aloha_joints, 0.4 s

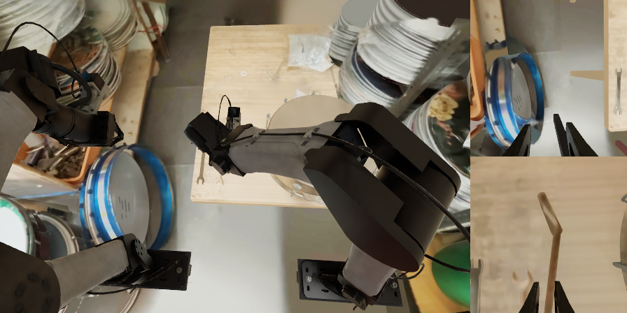R joints 52 110 62 -21 24 49, 303 43 28, 53 1 -85, -3 -100 -2, 17. L joints 24 75 59 -55 11 22, 269 315 151, 36 -5 -93, 1 -100 6, 38. Camera 5 -1 603, 44 6 -90, 6 -100 -3
[0.421, 1.314, 1.033, -0.969, 0.200, 0.375, 0.41, 0.902, 1.913, 1.084, -0.367, 0.424, 0.858, 0.19]

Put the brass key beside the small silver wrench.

[0.421, 1.314, 1.033, -0.969, 0.200, 0.375, 0.42, 1.011, 1.783, 0.926, -0.348, 0.494, 0.965, 0.00]
